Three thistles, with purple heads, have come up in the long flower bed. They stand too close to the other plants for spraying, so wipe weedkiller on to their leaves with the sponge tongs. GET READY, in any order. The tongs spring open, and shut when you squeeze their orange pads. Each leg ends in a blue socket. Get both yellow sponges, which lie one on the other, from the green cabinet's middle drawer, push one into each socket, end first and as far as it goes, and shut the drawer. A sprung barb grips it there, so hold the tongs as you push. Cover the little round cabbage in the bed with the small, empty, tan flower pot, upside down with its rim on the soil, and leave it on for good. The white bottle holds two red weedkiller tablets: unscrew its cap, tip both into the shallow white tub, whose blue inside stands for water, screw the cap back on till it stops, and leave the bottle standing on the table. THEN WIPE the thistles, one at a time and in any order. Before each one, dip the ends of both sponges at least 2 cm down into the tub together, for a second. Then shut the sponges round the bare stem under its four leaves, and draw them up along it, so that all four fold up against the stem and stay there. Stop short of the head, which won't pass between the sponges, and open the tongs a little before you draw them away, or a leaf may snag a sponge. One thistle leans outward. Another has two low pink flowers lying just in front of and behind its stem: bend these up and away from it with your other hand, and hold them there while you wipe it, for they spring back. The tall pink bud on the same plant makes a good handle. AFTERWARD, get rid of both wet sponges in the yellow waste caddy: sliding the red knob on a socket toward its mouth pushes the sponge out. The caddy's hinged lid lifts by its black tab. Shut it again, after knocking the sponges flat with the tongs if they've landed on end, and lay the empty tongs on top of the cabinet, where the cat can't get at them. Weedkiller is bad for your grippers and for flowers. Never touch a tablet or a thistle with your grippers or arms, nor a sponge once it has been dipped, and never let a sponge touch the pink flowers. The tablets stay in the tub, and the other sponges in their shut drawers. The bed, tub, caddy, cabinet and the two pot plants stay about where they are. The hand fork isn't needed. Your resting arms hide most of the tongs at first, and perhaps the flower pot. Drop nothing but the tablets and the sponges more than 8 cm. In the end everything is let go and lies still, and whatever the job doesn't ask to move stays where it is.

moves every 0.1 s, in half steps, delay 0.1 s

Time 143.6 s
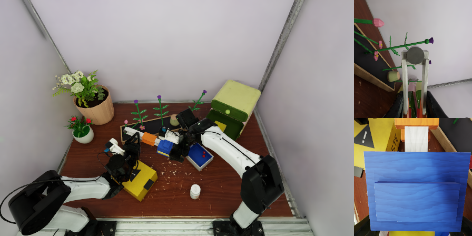C550 R492678353454588512531504595088 L449667368517498599517402495029

R564406503497526497500
R559398513494536494500
R562412516489546491500
R568434513483552488500
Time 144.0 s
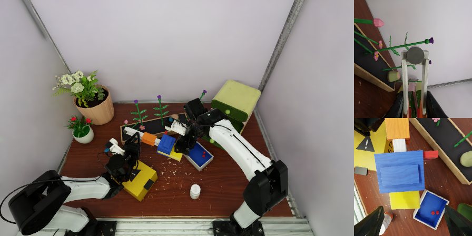C550 R499661357454587520544503590088 L449667368517498599517402495029

R569456511478556485500
R572476512475558482500
R572482512476560484500
R573488510481560485500
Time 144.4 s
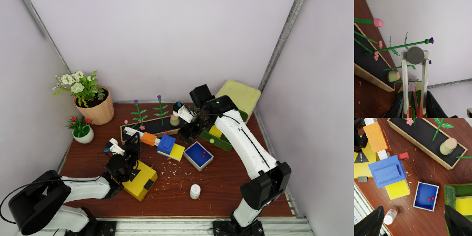C550 R507652362463590524565506575088 L449667368517498599517402495029

R573490510482562487500
R572498514485562487500
R569502520486562488500
R567512524488562487500
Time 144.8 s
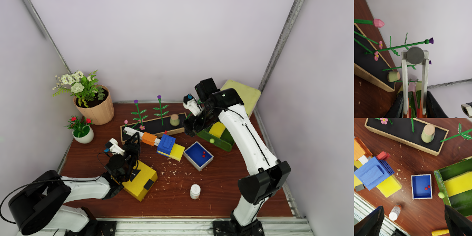C550 R515649365474592528584508554088 L449667368517498599517402495029

R567516527489562488500
R567524530492562488500
R567528533493562490500
R564536535496562490500
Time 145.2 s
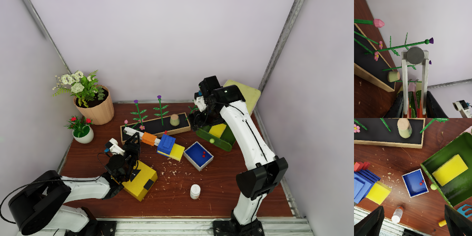C550 R523652369485594529596507528088 L449667368517498599517402495029

R563544540499562490500
R563558542499562490500
R563566545499562490500
R564574547502562490500
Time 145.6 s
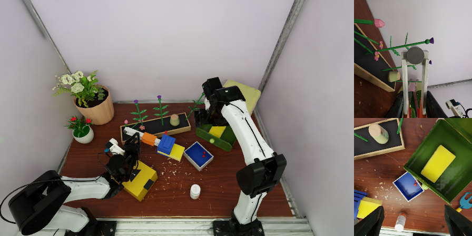C550 R531658374495595529600505500088 L449667368517499599518402496029

R560574545504558490500
R549558534506546492500
R542548529509538492500
R539544524509532492500
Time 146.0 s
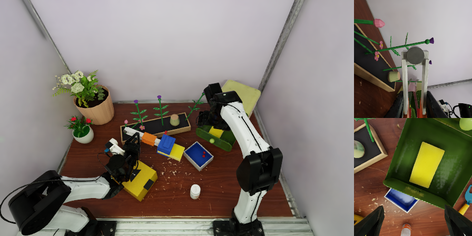C550 R536668378503596529598503480088 L449667368517499599518402496029

R536542518506530492500
R532526513506522492500
R529520513506520492500
R528524509504518493500
